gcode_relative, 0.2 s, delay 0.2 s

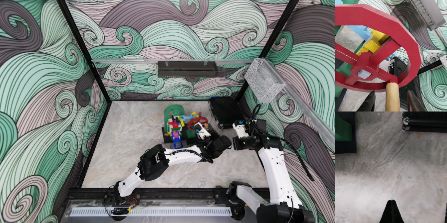R 235 -321 190, 46 6 -88, 14 -99 0, 0. L 325 -174 207, 98 -3 -19, 12 -69 72, 43. Camera -126 57 887, 64 0 -76, 0 -100 0

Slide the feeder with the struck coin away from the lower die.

T1 G91 G1 X0.0 Y0.0 Z0.0 A0.0 B0.0 C0.0 S0.1
T2 G91 G1 X-2.0 Y-0.2 Z0.1 A0.1 B0.1 C0.0 S43.8
